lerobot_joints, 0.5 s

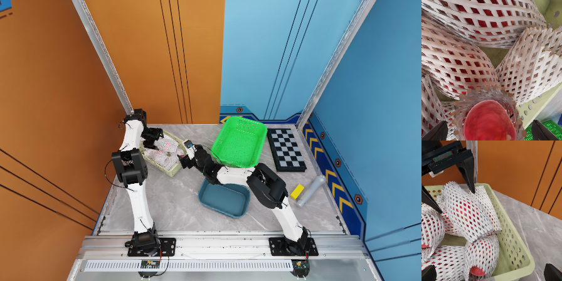R joints 53 128 87 29 14 -1, 418 181 142, 76 61 -23, 64 -77 8, 95. L joints 11 133 128 -73 20 -64, 498 343 114, 25 -30 -92, 91 -25 33, 77. Camera -135 50 879, 65 0 -76, 0 -100 0
{"right_j1.pos": 52.9, "right_j2.pos": 128.0, "right_j3.pos": 87.4, "right_j4.pos": 29.0, "right_j5.pos": 13.8, "right_j6.pos": -1.3, "right_grip.pos": 95, "left_j1.pos": 11.0, "left_j2.pos": 132.7, "left_j3.pos": 127.7, "left_j4.pos": -73.3, "left_j5.pos": 20.2, "left_j6.pos": -63.5, "left_grip.pos": 77}

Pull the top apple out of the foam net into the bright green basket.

{"right_j1.pos": 52.9, "right_j2.pos": 128.0, "right_j3.pos": 87.4, "right_j4.pos": 29.0, "right_j5.pos": 13.8, "right_j6.pos": -1.3, "right_grip.pos": 94, "left_j1.pos": 11.1, "left_j2.pos": 133.7, "left_j3.pos": 126.9, "left_j4.pos": -71.5, "left_j5.pos": 20.6, "left_j6.pos": -63.5, "left_grip.pos": 37}
